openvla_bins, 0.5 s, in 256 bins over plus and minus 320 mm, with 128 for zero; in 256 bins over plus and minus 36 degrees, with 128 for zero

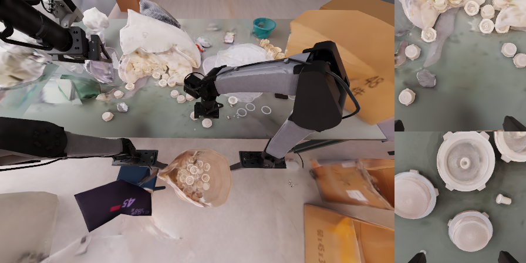R 44 -77 578, 1 29 96, 100 2 -1, 67. L -349 -245 373, 1 -10 99, 100 1 -1, 92. Camera 565, -1 -39 -92

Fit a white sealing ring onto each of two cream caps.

128 126 124 128 129 128 189 128 128 128 128 128 128 255
